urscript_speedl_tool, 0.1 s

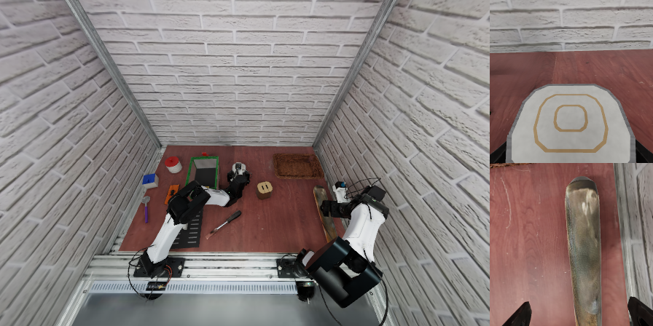R 415 668 268, 2 91 42, 100 0 -6, 95. L -26 762 540, 3 27 96, 100 1 -3, 84. Camera 810, 1 78 62, 100 -1 0

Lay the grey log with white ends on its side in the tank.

speedl(in_tool([0.000, 0.000, 0.000, 0.00, 0.00, 0.00]), a=5) # right
rq_move(1) # right
speedl(in_tool([0.158, 0.000, -0.068, -0.01, 0.03, -0.02]), a=5) # left
rq_move(46) # left
